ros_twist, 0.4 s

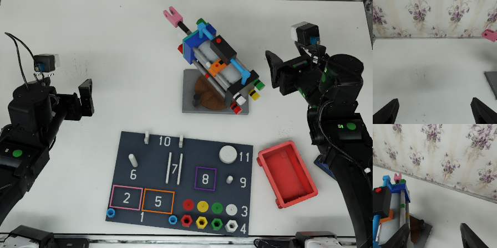R 410 -233 268, 88 35 -33, 38 -93 3, 63. L 357 237 207, 87 -10 -47, -8 -99 7, 90. Camera -23 -23 990, 34 0 -94, 1 -100 1

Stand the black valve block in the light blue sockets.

right_twist: {linear: {x: -0.016, y: 0.108, z: 0.034}, angular: {x: -0.12, y: 0.21, z: 0.27}}
right_gripper: {position: 0.062}
left_twist: {linear: {x: 0.000, y: 0.000, z: 0.000}, angular: {x: 0.00, y: 0.00, z: 0.00}}
left_gripper: {position: 0.090}
